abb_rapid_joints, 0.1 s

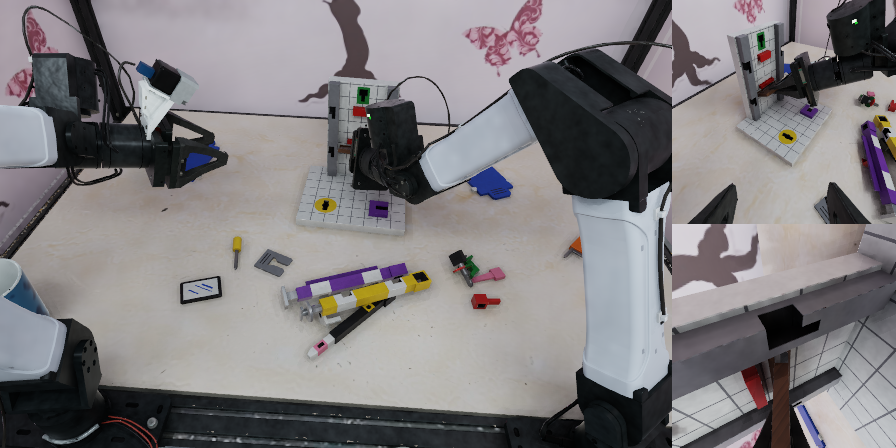R joints 35 119 66 29 13 108, 476 -10 92, 85 33 -41, -45 6 -89, 7. L joints 9 73 39 -5 61 34, 320 202 191, 51 -80 -31, -85 -53 0, 60. Camera -193 5 543, 72 2 -69, 5 -100 3
T_ROB_R: MoveAbsJ [35.4,119.0,65.7,28.5,13.1,108.3], vmax, fine, tool0;
T_ROB_R: g_MoveTo 6.6;
T_ROB_L: MoveAbsJ [8.8,72.7,39.3,-4.9,60.8,34.1], vmax, fine, tool0;
T_ROB_L: g_MoveTo 60.5;

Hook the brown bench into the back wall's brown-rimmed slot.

T_ROB_R: MoveAbsJ [34.6,119.2,65.4,30.3,10.0,106.3], vmax, fine, tool0;
T_ROB_R: g_MoveTo 4.8;
